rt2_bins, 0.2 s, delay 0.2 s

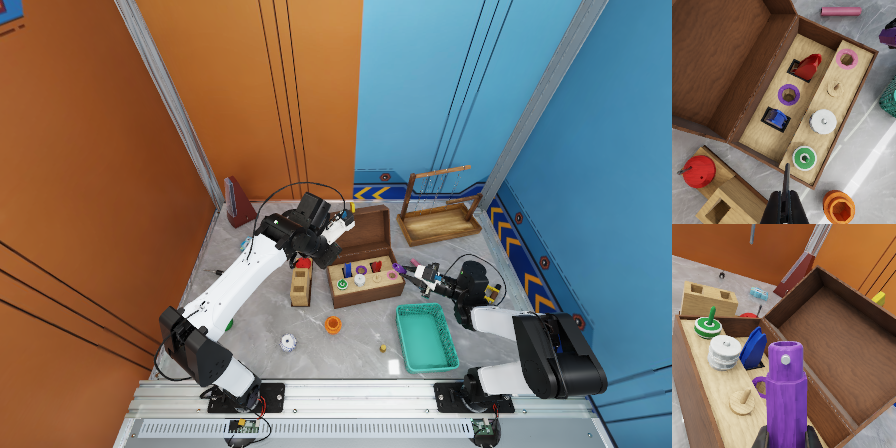R 301 -140 157, 47 88 -10, 81 -38 44, 19. L 305 70 254, 36 -43 -83, -78 -63 -1, 5. Camera -127 59 879, 65 1 -76, 0 -100 -1

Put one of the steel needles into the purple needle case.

0 128 128 128 128 128 128 255 122 100 131 118 113 100 255
